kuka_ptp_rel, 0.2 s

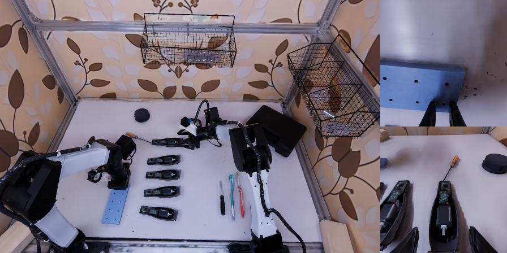R joints 16 136 91 -9 -59 -49, 455 -16 45, 4 92 -40, 100 -5 -1, 59. L joints -25 95 54 -50 0 -117, 240 195 23, -2 0 -100, 100 4 -1, 14. Camera -146 -72 862, 64 1 -77, 1 -100 0

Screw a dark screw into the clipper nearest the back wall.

R: PTP_REL {A1 0.22, A2 0.39, A3 -0.06, A4 0.70, A5 0.09, A6 0.31}
R: GRIP(60.2)
L: PTP_REL {A1 0.01, A2 -0.13, A3 0.03, A4 -0.31, A5 0.09, A6 0.05}
L: GRIP(13.2)
